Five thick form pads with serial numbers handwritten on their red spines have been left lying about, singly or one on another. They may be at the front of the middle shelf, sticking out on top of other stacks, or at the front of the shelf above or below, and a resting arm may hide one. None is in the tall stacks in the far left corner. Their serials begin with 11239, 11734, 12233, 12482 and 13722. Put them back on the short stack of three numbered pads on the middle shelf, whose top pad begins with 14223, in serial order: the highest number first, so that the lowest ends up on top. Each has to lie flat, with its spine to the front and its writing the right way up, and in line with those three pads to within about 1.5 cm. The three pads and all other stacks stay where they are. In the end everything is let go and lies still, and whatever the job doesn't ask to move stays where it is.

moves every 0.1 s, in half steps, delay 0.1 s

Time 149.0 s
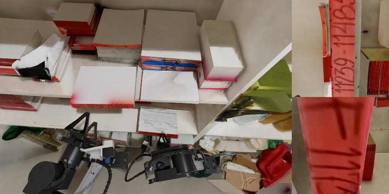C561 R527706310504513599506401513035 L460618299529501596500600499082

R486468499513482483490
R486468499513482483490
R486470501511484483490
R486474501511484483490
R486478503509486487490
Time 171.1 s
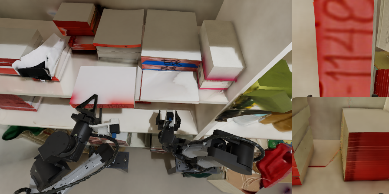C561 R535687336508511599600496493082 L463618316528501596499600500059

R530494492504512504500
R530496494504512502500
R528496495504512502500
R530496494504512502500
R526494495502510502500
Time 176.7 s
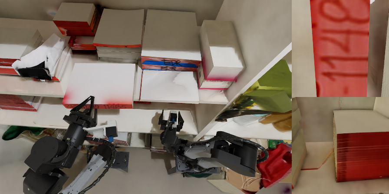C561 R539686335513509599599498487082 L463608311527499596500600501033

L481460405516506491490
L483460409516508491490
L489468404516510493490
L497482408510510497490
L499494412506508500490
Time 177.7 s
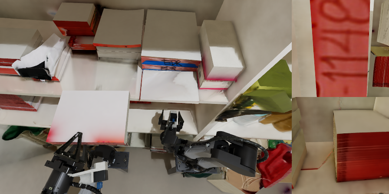C561 R539686335513509599599498487082 L459611280529497596502600503033

L523580485478506501490
L518560497482504501490
L523550525486504501490
L527536549490506499490
L527524559494506498490
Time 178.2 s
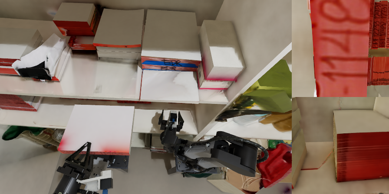C561 R539686335513509599599498487082 L462627281531514594500599486033

L528504569504508498490
L528478575516508495490
L528464579524510495490
L526454583532510494490
L527450585536508494490
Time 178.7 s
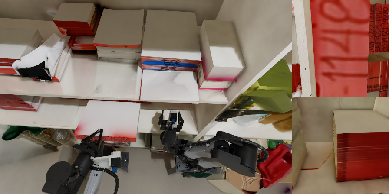C561 R539686335513509599599498487082 L466637295532525591498597475033

L526450581538508494490
L522450581542506494490
L520448581544504494490
L518446575546502494490
L516446573548498493490
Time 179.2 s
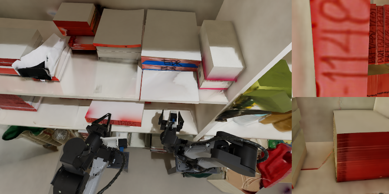C561 R539686335513509599599498487082 L471643313536520591497598479033

L516444575550498493490
L520442569550500493490
L524442569550502493490
L524442571550500491490
L517434557548498491490
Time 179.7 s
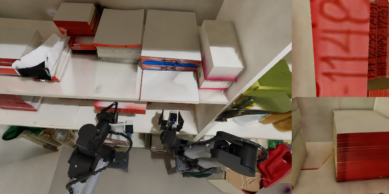C561 R539686335513509599599498487082 L475648327536513592498599487033

L513428557549494489490
L515420561551492489490
L510410542551494489490
L510414542549494489490
L508414544551492487490
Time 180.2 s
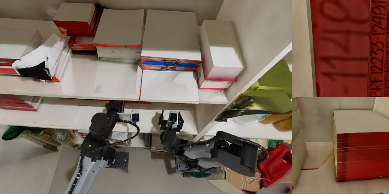C561 R539686335513509599599498487082 L479654342534507594499600493033

L510416544553492485490
L510416540553492485490
L502406534549492487490
L496400532543494488490
L493396520539494488490
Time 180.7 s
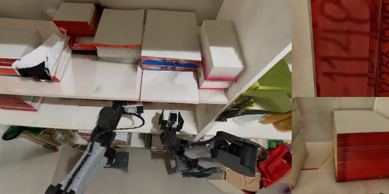C561 R539686335513509599599498487082 L483657353531500595500600500033

L495404514534498490490
L498410508526500491490
L501416510522502493490
L503420510520502493490
L502420506520502493490
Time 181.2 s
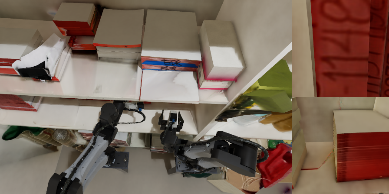C561 R539686335513509599599498487082 L482657357530500595500600500033

L502426506518502493490
L502430506518502493490
L502436508514500495490
L503442510512500495490
L500442508512500495490
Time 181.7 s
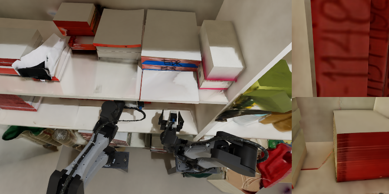C561 R539686335513509599599498487082 L483656358530501595500600499033

L500444504514500495490
L500444502514500495490
L498444500514500495490
L498444500514500495490
L500444500514500495490
L500446500514500495490
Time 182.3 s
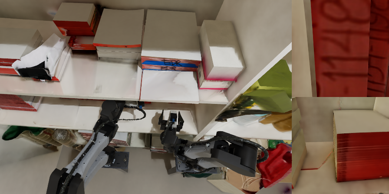C561 R539686335513509599599498487082 L483656359530502595499600498033

L498448500516500495490
L498452498516500495490
L498460496514500495490
L500466496514500495490
L500472496512500495490
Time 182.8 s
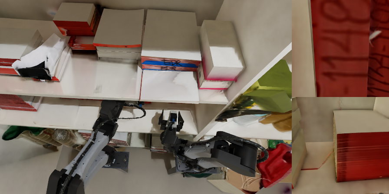C561 R539686335513509599599498487082 L483653359530500595500600500033

L500474496512500495490
L500474498510500495490
L500474498510500497490
L502476498510500497490
L502478498510500497490
L500478498510500497490
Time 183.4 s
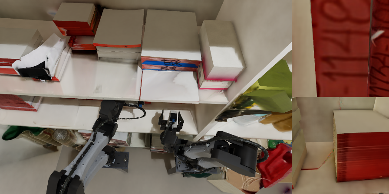C561 R539686335513509599599498487082 L483652359530500595500600500033

L500502500504500498490
L500526500500500500490
L500556500488500505490
L500586500476500509490
L500592498474500509490
L500604496471500512490
L500606494471500512490
L498604494471500512490
L498604494471500512490
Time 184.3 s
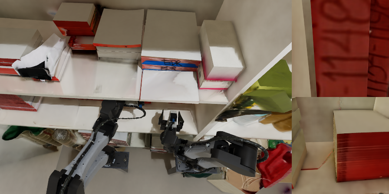C561 R539686335513509599599498487082 L483655359530504595499600496033

L498604494471500512490
L498604494471500512490
L498602494473500511490
L498602494473500511490
L498586496476500509519
L498570496478500509519
L500536498488500505540
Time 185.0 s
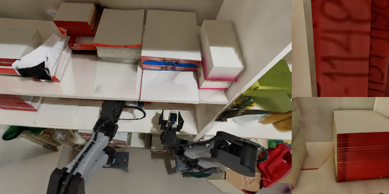C561 R539686335513509599599498487082 L483657359530502595499600498050

L500502498500500500528
L500508498498500500516
L500524500492500502500
L500542502484500505500
L500550504480500507500
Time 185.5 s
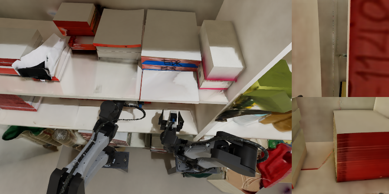C561 R539686335513509599599498487082 L483651359530493595502600507077

L500550502480500507500
L502550502480500507500
L502550502480500507500
L500548502480500507500
L500546502482500505500
L500538502486500505500
L500528500490500503500
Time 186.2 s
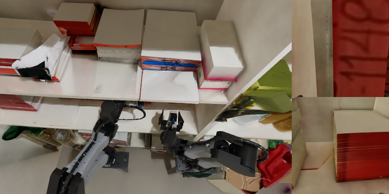C561 R539686335513509599599498487082 L483655359530499595501600501077

L500520500494500502500
L500510500
hold
hold
hold
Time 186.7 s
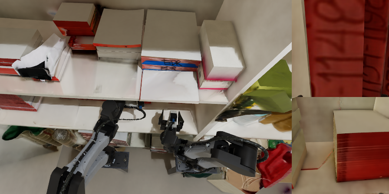C561 R539686335513509599599498487082 L483658359530502595499600498077

hold
L501496482505494490500
L502494462509488481500
L503492450514480471500
L496480454520472465500
L488482469520464463500
L483484479520460461500
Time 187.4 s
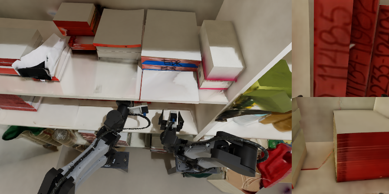C561 R539686335513509599599498487082 L488660350526495597510599503077

L477478487520462465500
L473466489522464465500
L470454492516478423500
L472450494512494381500
L476458495504508348500
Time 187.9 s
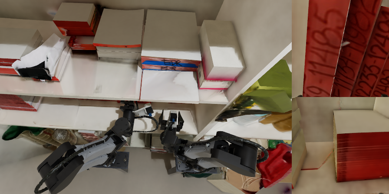C561 R539686335513509599599498487082 L487662349509487599534593509077

L484472497499520336500
L492482496497526330500
L494486496497528328500
L499482510499524366500
L501478522501518404500
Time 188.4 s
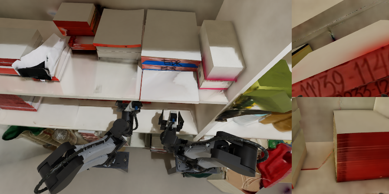C561 R539686335513509599599498487082 L485659348506484598597526499077

L500484538501510442500
L499482548502504462500
L501478552505504476500
L505476550505504486500
L504474538505504490500
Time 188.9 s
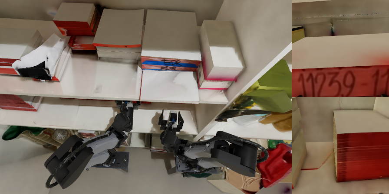C561 R539686335513509599599498487082 L483661356503486599600503497077

L504474536506504492500
L504474534508502494500
L504474532508502496500
L504474530506502496500
L503474526506502496500
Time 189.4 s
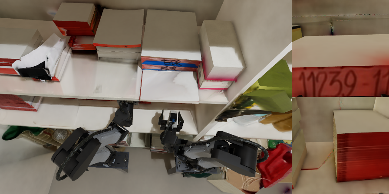C561 R539686335513509599599498487082 L483661361504486599600502497077

L503474526506502496500
L507474518508502498500
L510472507508504498500
L512472503508504498500
L510472503508504498500
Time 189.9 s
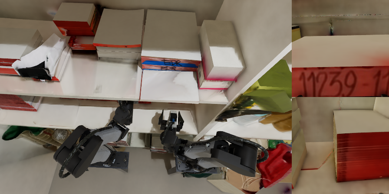C561 R539686335513509599599498487082 L483661363504486599600501496077

L510472503508504498500
L508472504508504498500
L508472504508504498500
L508472504508504498500
L510474503508504498500
L510474503508504498500
L508476504506504500500
L504484502
L502492500
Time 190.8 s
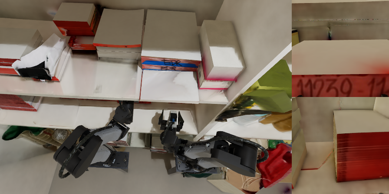C561 R539686335513509599599498487082 L485657363506482598600499494077

L498506498
L496514498
L496514498
L496514500
L496514498
